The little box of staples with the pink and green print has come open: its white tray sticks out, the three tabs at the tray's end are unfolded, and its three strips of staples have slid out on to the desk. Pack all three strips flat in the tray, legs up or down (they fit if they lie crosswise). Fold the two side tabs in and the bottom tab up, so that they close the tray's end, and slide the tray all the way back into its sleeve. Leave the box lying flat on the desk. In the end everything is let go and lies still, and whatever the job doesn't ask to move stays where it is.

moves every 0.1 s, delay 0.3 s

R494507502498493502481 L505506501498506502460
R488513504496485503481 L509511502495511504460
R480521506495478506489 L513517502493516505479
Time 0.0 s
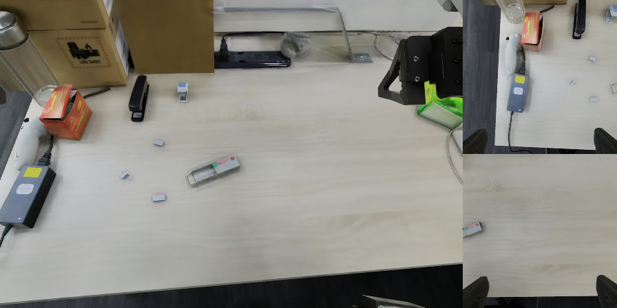C559 R563564312499588548600499504094 L423562303494587548599498515094

R475526508495475508500 L517520504492519506500
R472527508496473509500 L517523503492520507500
R471524510499473510500 L517523503492520507500
R469522511500472511500 L516522504493521507500
R468522511501471512500 L516521505494521507500
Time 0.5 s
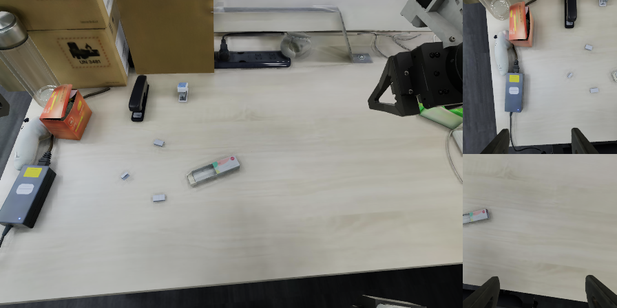C559 R558572313486591539597504524075 L428569304499591542600502498054

R468522511502471513500 L516521505494521506500
R467523510502471513500 L516521505494521506500
R466522509503471514500 L516522505494521505500
R465521508504471515500 L516523504494522505500
R465521507505472516500 L517523504494522504500
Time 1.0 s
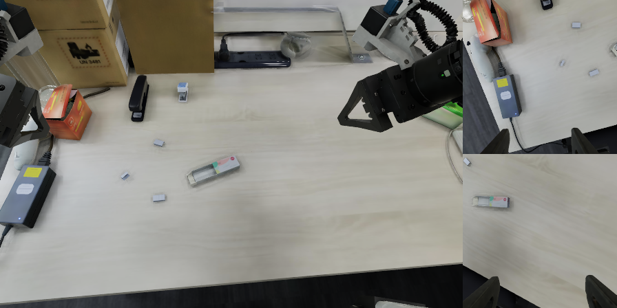C559 R551583316467590529584515551075 L436577305503594533596506473054

R464521507505472517500 L517522504494522504500
R464521506505473518500 L518522504494523504500
R464521506505473518500 L518523503494523503500
R465521504506474519500 L518523502494523503500
R465521504507474520500 L518523501494523502500
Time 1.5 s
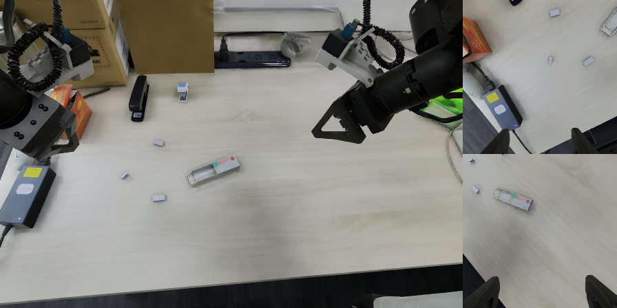C559 R541594319448584517562523575075 L444586307507597525586507449054

R465521503507475521500 L519523501494523501500
R466520502507475522500 L519524501494523501500
R466520501507476522500 L520524501494523500500
R466519500507477523500 L521524500494524499500
R467518500507479524500 L521524500494524497500
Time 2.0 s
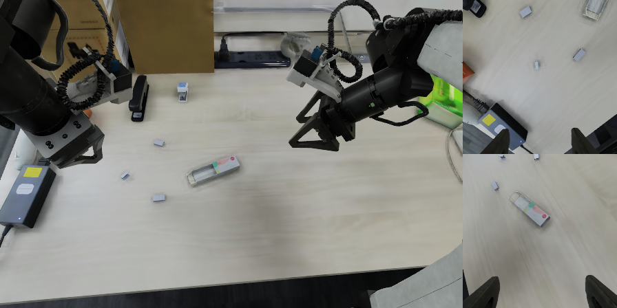C559 R532605322432573504532525591075 L450595309508598516569506428054

R467517501508480525500 L522524499494524496500
R469515502509481525500 L523524498494523496500
R471510503509483524500 L522522497494522496500
R476503501507487521500 L519517496494518496500
R480499498506491516500 L516514495496516496500
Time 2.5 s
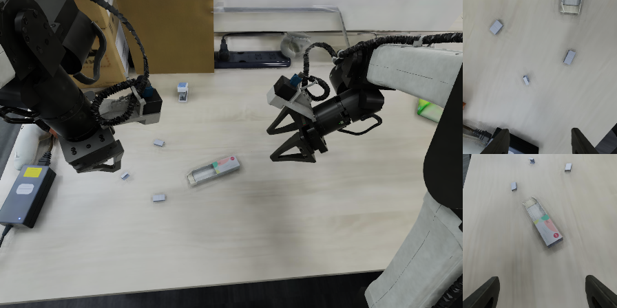C559 R523618323419558488501522598075 L457604310511599508548501412054

R483497494504494513500 L514513494497515497500
R484497494503496511500 L514512493498514497500
R485500494501497509500 L513511494497512497500
R487501494499498508500 L511509494497509497500
R488503493497498507500 L510508494497508498500
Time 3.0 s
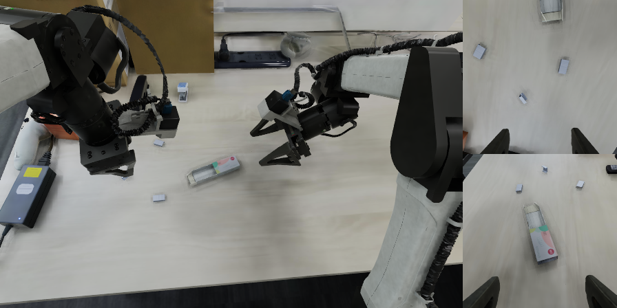C559 R517622324415550483484506599075 L462609311513599505531500405054

R488504492497499507500 L510509493497508498500
R488505491497499507500 L510509492496508498500
R488505491497499507500 L509510492496508498500
R490501493496499507500 L508508492496506498500
R491499494495500507500 L507507492496504498500
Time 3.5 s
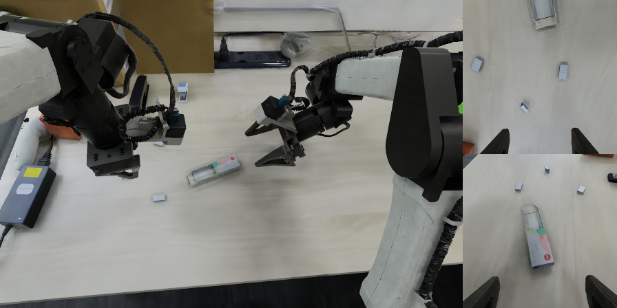C559 R515625324415549483481500598075 L464611311513599505524502403054

R492498493494501507500 L506505492496503498500
R492497493493501506500 L506504492496503498500
R493496492493501506500 L506504491495503498500
R493496492492501506500 L506504491495503498500
R493496492492501506500 L506504491495503498500
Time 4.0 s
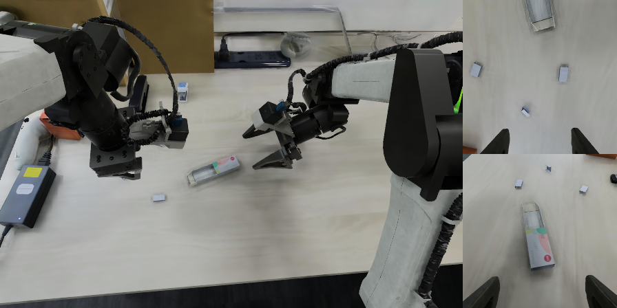C559 R515626324414549484480497598075 L465612311513599505521502402054

R493496492492501506500 L506504491495503498500
R493496492492501506500 L506504491495502498500
R493496492492501506500 L505503491495502498500
R494496492493500505500 L503502492496501499500
R495496492494500503500 L502501492497501499500
R497496494495500502500 L501501492497501499500
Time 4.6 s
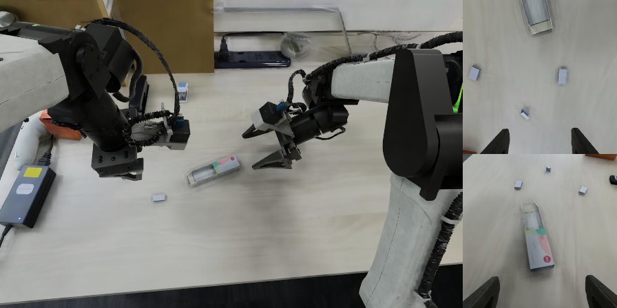C559 R514626324413547484480497598075 L466613311514599504519501402054

R498496495496500501500 L501501492496501499500
R499497495496500501500 L501501493497501499500
R500497495496500500500 L501500493497500499500
R500497495496500500500 L501501493497500499500
R500497495496500500500 L501500493497500499500
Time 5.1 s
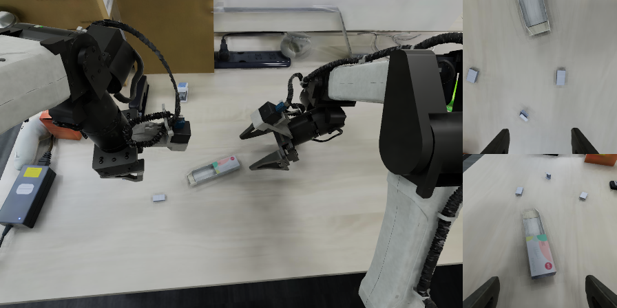C559 R513626324412544483480498598075 L466613311515599504519501402054

R500497495496500500500 L501501493497500500500
R500497495496500500500 L501500493497500500500
R500498496496500500500 L501501493497500500500
R500497496496500500500 L500500494497500500500
R500498496496500500500 L500500494497500500500
R500497496496500500500 L500500493497500500500
R500498496497500500500 L500501493497500500500
R495505495497500500500 L500501494497500500500
R491511494497499500500 L500500494497500500500
R489515494497499500500 L500500494497500500500
R491513498 L500500493497500500500
R493511500 L500500494497500500500
R494509501 L500500494497500500500
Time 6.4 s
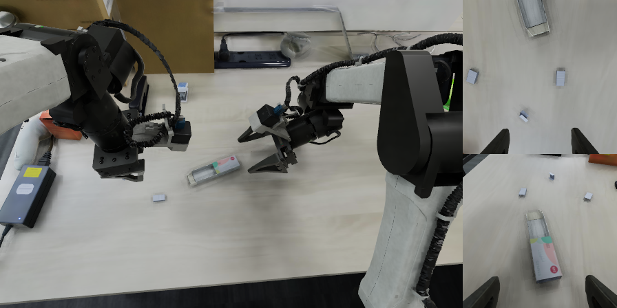C559 R511628321412544480478500598075 L466613311515599504518501402054

R494510501 L500500494497500500500
R494510501 L500500494497500500500
R494509502499501500500 L500500494497500500500
R494509501 L500500494497500500500
R494509501 L500500494497500500500
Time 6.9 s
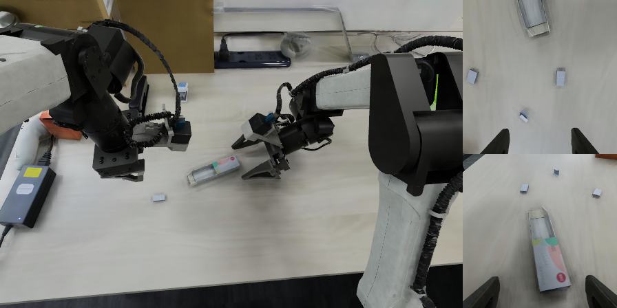C559 R509632320412544479477501597075 L466613311515599504518501402054

R496506501 L500500495
R498504502 L501500497
R499502502
R499501502
hold
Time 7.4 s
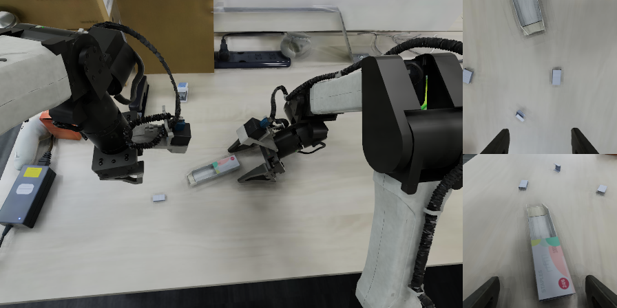C559 R507634320413544479477501597075 L466613309515599501518498402054

hold
hold
hold
hold
hold
hold
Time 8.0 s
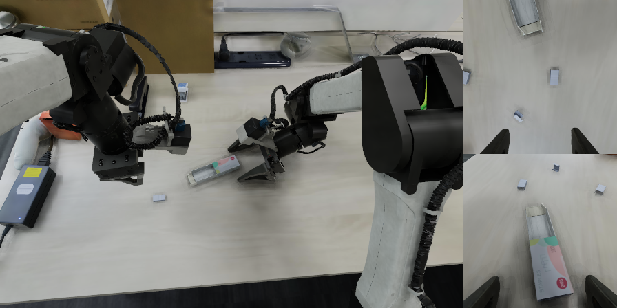C559 R507634321412544480478501597075 L466613309515599500518498402054

hold
hold
hold
R500500499500499500495
R500500499500499500495
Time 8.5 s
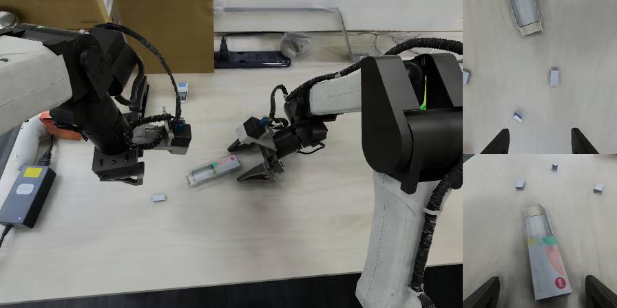C559 R507635321412543480479502598075 L466613309515599500518498402054

R500500499500499500494
R500499500501499500494
R500498500501499500494
R500498500501499500494
R500498500501499500494
R500498500501499500494
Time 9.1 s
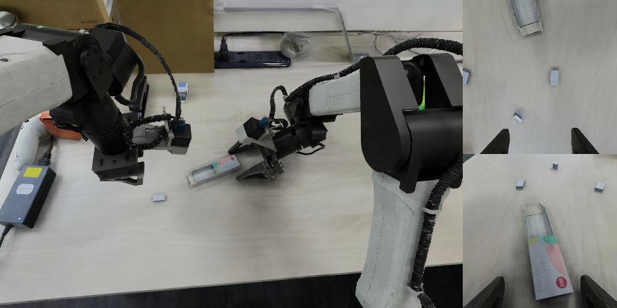C559 R507635321412543480479502598063 L466613309515599501518498402054

R500498500501499500494
R500498500501499500494
R500498500501499500494
R501498500500500500494
R501498500500500500494
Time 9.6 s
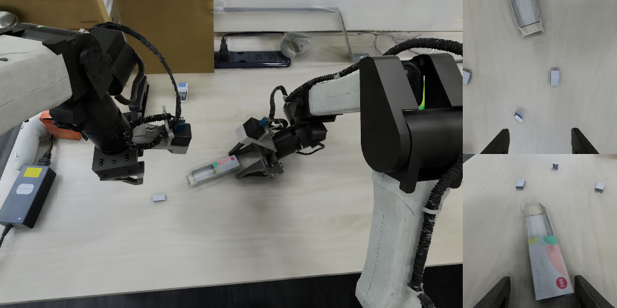C559 R507635321412543480478502598054 L466613309515599501518498402054

R501498500500500500494
R501498500500500500494
R501498500500500500494
R501498500500500500494
R500498500499500500494
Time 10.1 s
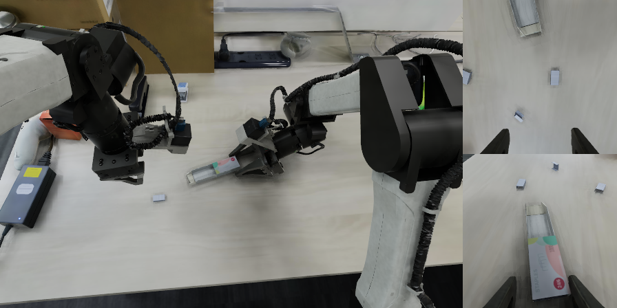C559 R507635321412543479478501598042 L466613309515599501518498402054

R500498500499500500494
R501498500499500500494
R501498500499500500494
R500498500499500500494
R501498501499500500494
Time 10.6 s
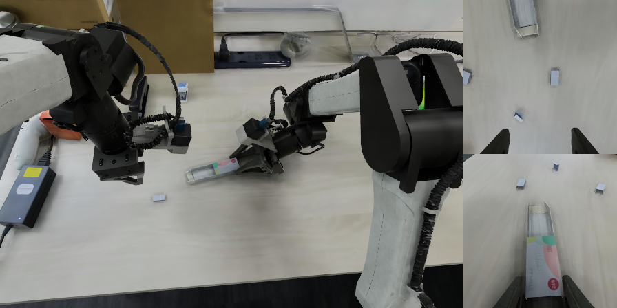C559 R507635321412543479478501597033 L466613309515599501518498402054

R500498501499500500495
R500498501499500500495
R500487504503500500507
R500476507507500501500
R497474522510505501500
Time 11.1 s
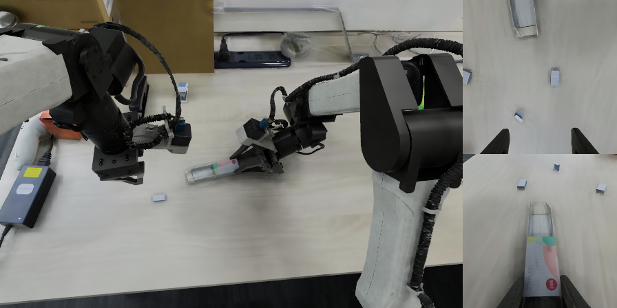C559 R507635320412543479477501597031 L466613309515599501518498402054

R495473537512510500500
R495475543513511500500
R494470538514516501500 L502496499503500500495
R494465531515520502500 L504492499507500501495
R496464521514521501500 L506496498507499502494
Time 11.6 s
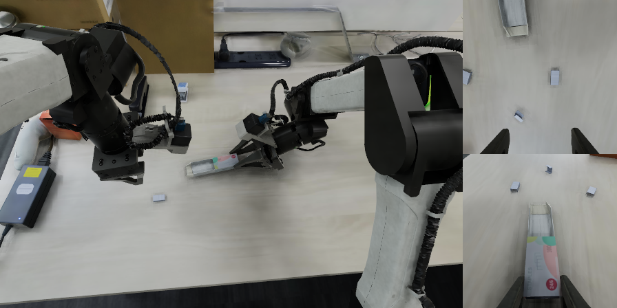C559 R506632327411545487484496599031 L466613309515599501518498402053

R498465520513520500500 L506500498507498502494
R500472521512520499500 L504506499507497504494
R503478518510520498500 L502509500507497505494
R503475511510523500500 L501510502508497505494
R503468506511526502500 L501508503508497505494
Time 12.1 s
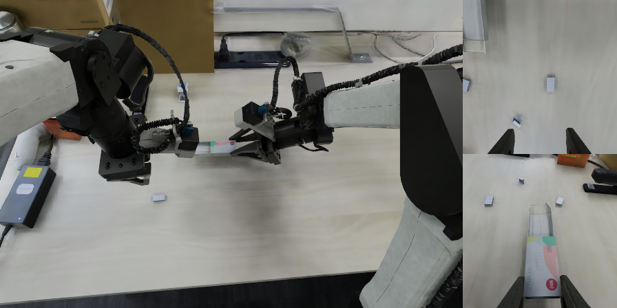C559 R505625328411545506503491600031 L470614307515599502516499401044

R503465503512529504500 L500512505507497505494
R503462505513532506500 L500515504506497506494
R504462508514534509500 L498520503505496506500
R506462510515535510500 L497525503503496507500
R502467504513527511500 L496523504503496506500
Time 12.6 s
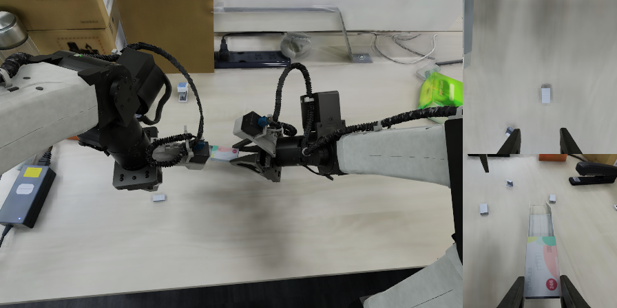C559 R505623320416546527527492596031 L473619306511599503515502401032

R498470498512519511500 L495519505503497505500
R496474493510513510500 L495515504504497504500
R497482497508510509500 L494513504504498503500
R499488503507509507500 L495513504503498503500
R501492511506509506500 L495513504503498503500
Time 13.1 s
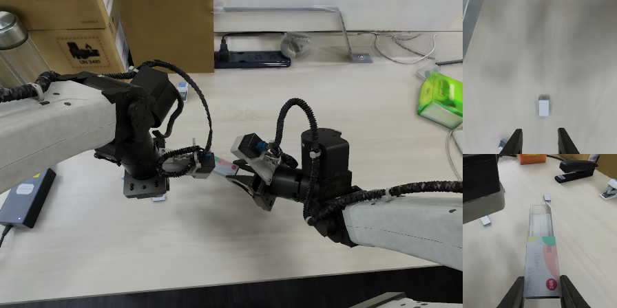C559 R504623310421543544547495588031 L474625305507600504516503401031

R502497513506508504500 L495514504502498503500
R502492515508508504500 L494512502502498503500
R502490515508507504500 L494511502502498503500
R502488514508507503500 L494510501502498503500
R502490513508506503500 L494509502502498503500
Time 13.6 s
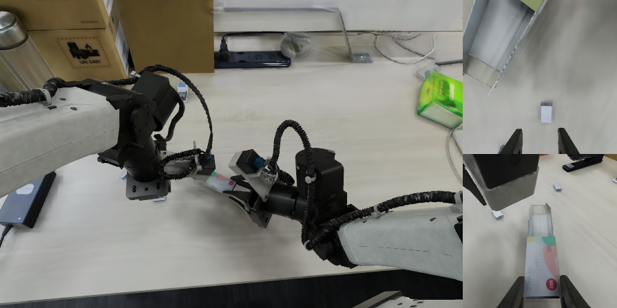C559 R504629306422545543549502587031 L474628306507600505517503401031

R502489513508506503500 L494509501502498503500
R502489511507505502500 L494509501502498503500
R502487511507504503500 L494508501502498503500
R502488509506503503500 L494507501502498503500
R502490506505502502500 L494507501502498503500
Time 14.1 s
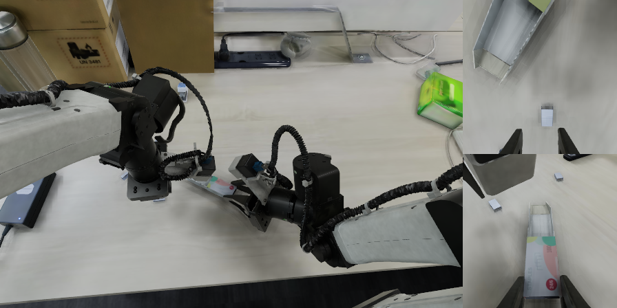C559 R504632305423547543550504587031 L474628306507600505517504401031

R502491506504502502500 L494507501502498503500
R502491506505502502500 L494507501502498503500
R502490507505503502500 L494507501502498503500
R501489508506503502500 L494507500502498503500
R502489508506503502500 L493507500502498503500
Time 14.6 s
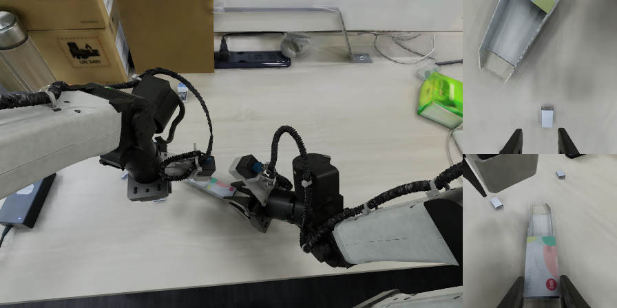C559 R504632304422547541549505587031 L474629306507600505517504401031

R502489509506503502500 L493506500502498503500
R502489509506503502500 L494506501502498503500
R502489509506503502500 L494505502502498503500
R502489509506503502500 L494505502502498503500
R502488509506503502500 L494505501502498503500
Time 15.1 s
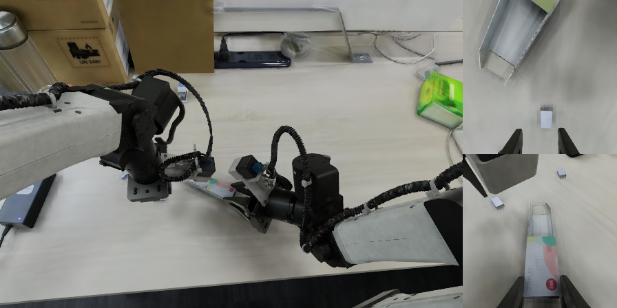C559 R504633304422548541549505587031 L474629306507600505517504401031

R501489508506503502500 L494505501502498503500
R501489508506503502500 L494505502502498503500
R501489508506503502500 L494505501502498503500
R502488509506503502500 L494505501502498503500
R502489509506503502500 L494505501502498503500
R501488509506503502500 L494505501502498503500
R500488508506502502500 L494505502502498503500
R500488508506502502500 L495504501502498503500
R501488509506503502500 L496503502
R501488508506503502500 L497502502
R501488508506503502500 L498502501
R501488508506503502500 L498502501
R501488509506503502500 L498502500
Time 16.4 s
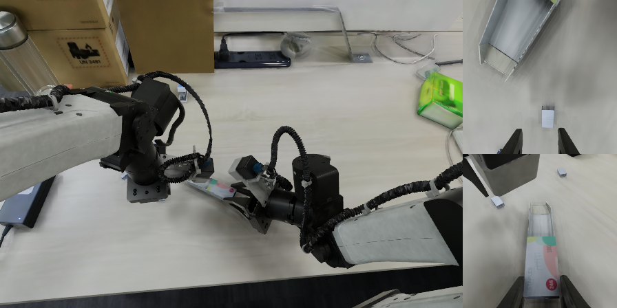C559 R504633304422548541549505587031 L473630306505600506518505402031

R500488510507503502500 L498502500
R500488509506502502500 L498502500
R500489509506503502500 L498501500
R501490509505503502500 L498501501
R500490508505502502500 L499501500
R501490508505503502500
R500490507505502502500
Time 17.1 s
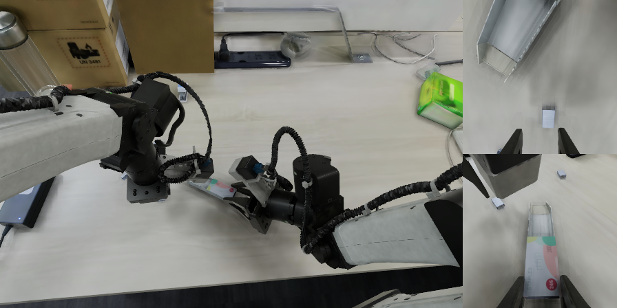C559 R504632304422547542549505587031 L472630306505600506518505402031

R500490508505502502500
R500490508505502501500
R500490508505502501500
R500490508505502502500
R500491508505502501500
R500491508505502501500
R500491508505502501500
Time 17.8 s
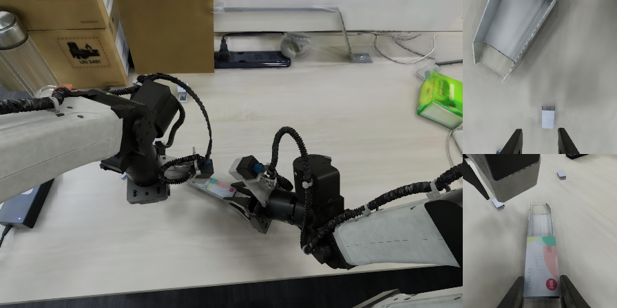C559 R504632304422547542549505587031 L472631306504600507518506402031

R501491508505502501500
R500490508505502501500
R500491508505502501500
R500491507505502501500
R500492507505502501500
R500492507504502501500
R501492507504502501500
R501492507504502501500
R500492507504502501500
R500492507504502501500
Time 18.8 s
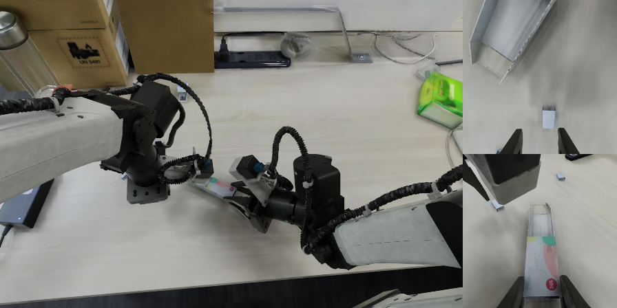C559 R504632304422546542550504587031 L472631306504600507518506402031

R500492507504502501500
R500492507504502501500
R500493507504502501500
R500493506504502501500
R500494505503501501500
R500496504
R500496503
R500496503
R500496503
R500496503
R500500503
R500504503
R500507502501501500500
R501512500499501499500
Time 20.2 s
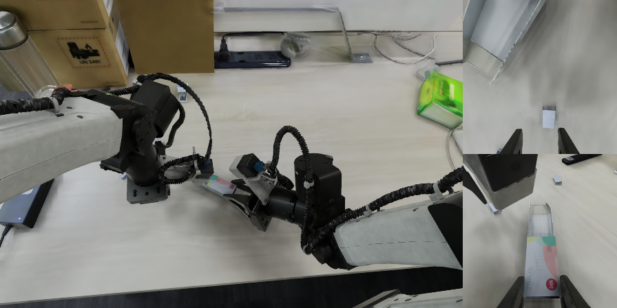C559 R504630305422545544550502586031 L472630306504600507518506402031

R501512499
R501512499498501498500
R501514499498501498500
R502513499498501498500
R502511499
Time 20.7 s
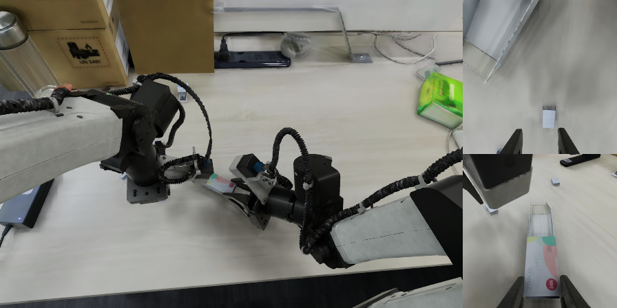C559 R504632307423544545551501586031 L472630306504600507518506402031

R502508499
R501506499
R501507498
R501508498
R502508498
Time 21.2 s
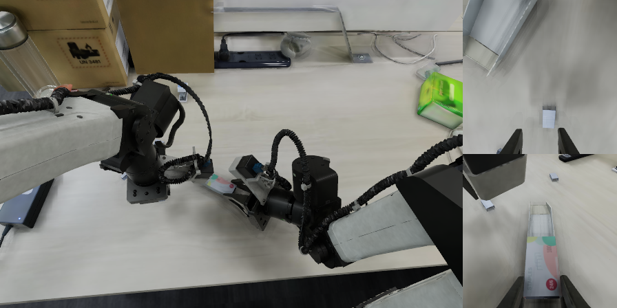C559 R504633307423545546551501586031 L472630306504600507518506402031

R502508498
R502508497
R501508497
R501508497
R501508497
R502508497
R502508497
R502508497
R502508497
R501508497
R501508497
R501507497
R501506498
R501506498
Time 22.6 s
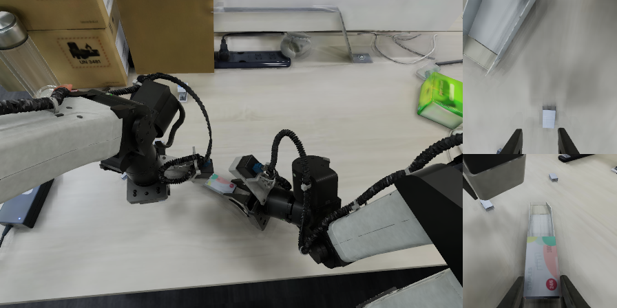C559 R504634307423545546552501586031 L472630306504600507518506402031

R501505498
R501505498
R501505498
R501505498
R501505498
R501505498 L501505499498501500500
R501505498 L501509497497501501500
R501505498 L502512496496501501500
R501504498 L502514496495501502500
R500502499 L501516496495501502500
R500502499 L499519495494500502500
R500502499 L499517496494500502500
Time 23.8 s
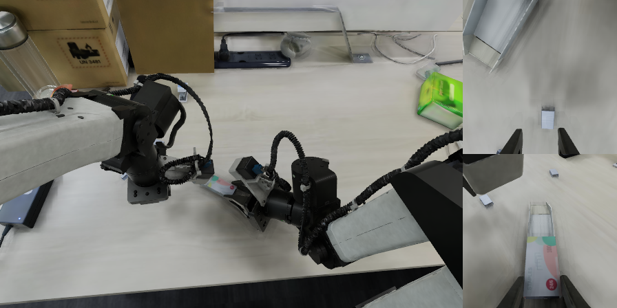C559 R504635307424545546552501586031 L473631306504600507518506402031

R500502499 L499517496494500502500
R500502499 L499516497495500502500
R500502499 L499514498496500502500
R500502499 L499512498496500501500
L499511498496500501500
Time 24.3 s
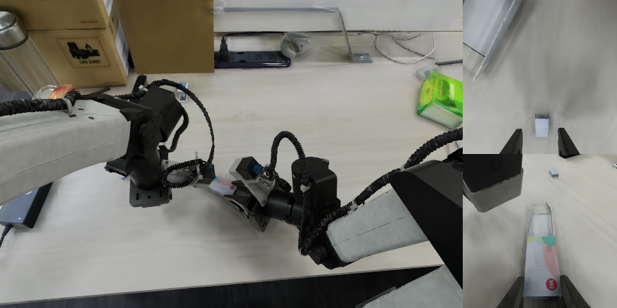C559 R504635307424545546552501586031 L473634304503600503517502401031

L500511499497500501500
L500511499497500501500
L500511499497500501500
R501502499 L499511499497500501500
L499511498497500501500
L499509499497500501500
L500506499
L500506499
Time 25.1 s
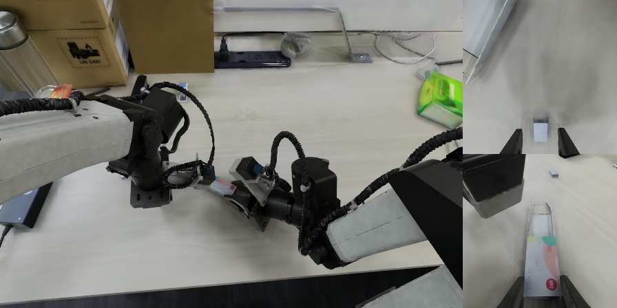C559 R504635307424545546552501586031 L473635304502600501517501401031

L500505500
L500505500
L500505500
L500505500
L500505499
L500504500
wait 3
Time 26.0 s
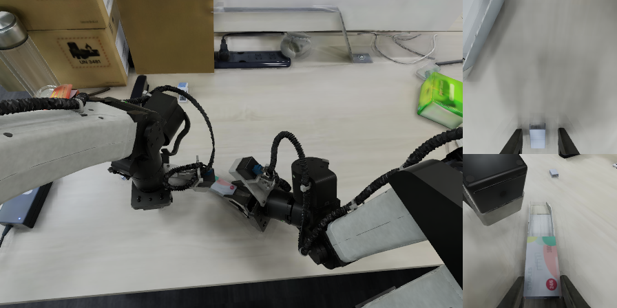C559 R504635307424545546552501586031 L472637304501600500517499401031

L500501501500500500495
L500501501500500500495
L500501501500500500492
L500501501500500500492
L500501501500500500492
L500501501500500500492
L500501501500500500492
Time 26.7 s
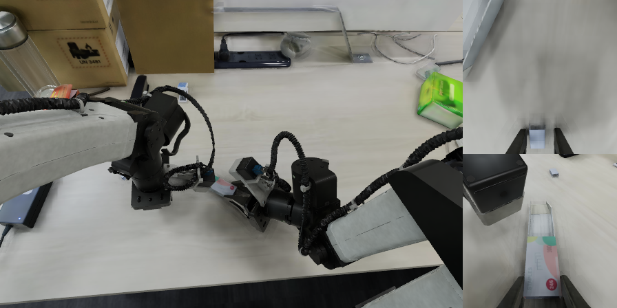C559 R504635307424546546552501586031 L472637304501600500517499401020

L500501501500500500494
L500501501500500500495
L500501501500500500495
L500501501500500500495
L501493501502496499506
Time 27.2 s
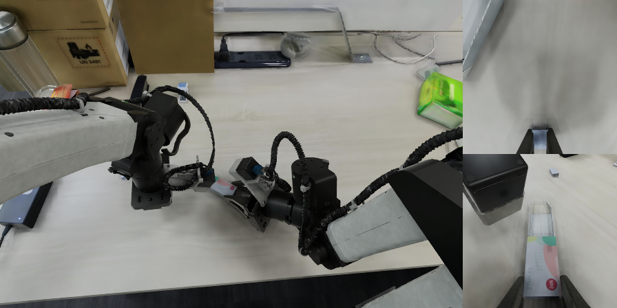C559 R504635307424546546552501586031 L472637304501600499517499401011

L501486502504493498500
L502479502506489496500
L503471502508488495500
L506466506510487494500
L509466508510486493500
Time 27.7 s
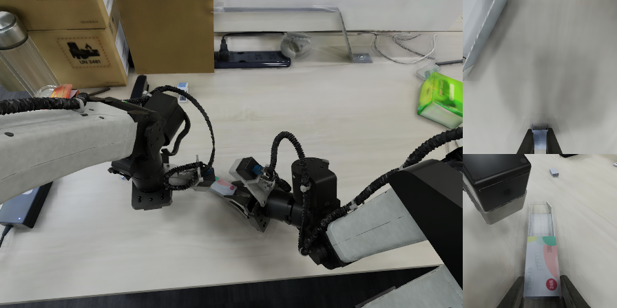C559 R504635307424546546552501586031 L472636304502600500521500402011

L511468509508486493500
L513467511509486493500
L519463514510483491500
L523461515511479489500
L527466517510476487500
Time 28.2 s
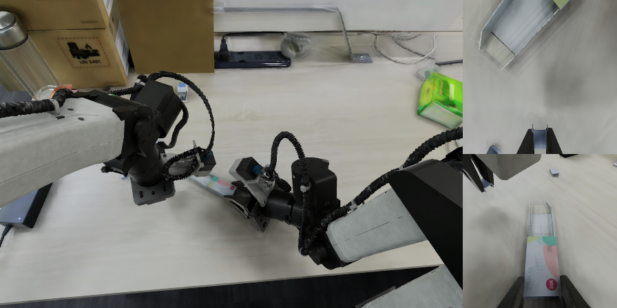C559 R504635307424546546552501586031 L474628308506599510536508407011

L529472518509474486500
L530480519508474486500
L533484522508473486500
L534487525509473485500
L535491527509473484500
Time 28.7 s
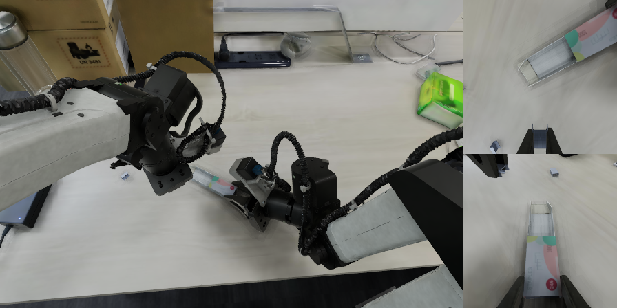C559 R504635307424546546552501586031 L481622312511597520558510419011

L529497526507473485500
L525501525505473487500
L518498521504480490500
L512499516504484492500
L508498512504488493500
